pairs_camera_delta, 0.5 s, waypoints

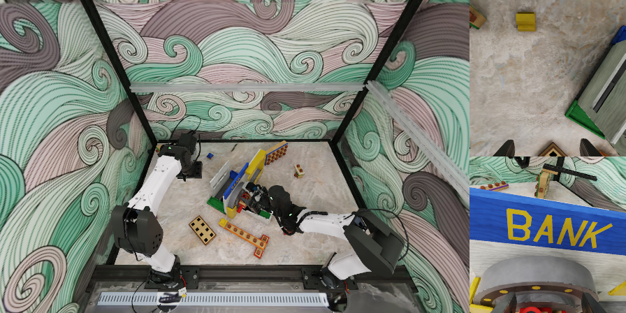R 44 159 820, -75 -23 62, 54 -75 37, 53. L -184 80 833, 1 35 94, 100 -1 -1, 52. Camera 876, -1 -65 -76

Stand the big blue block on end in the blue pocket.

R: position x=+60 y=+10 z=-27 rotation rx=-1.4 ry=+0.9 rz=+0.6 grip=+34 | L: rotation rx=-0.1 ry=+0.0 rz=+0.0 grip=+1
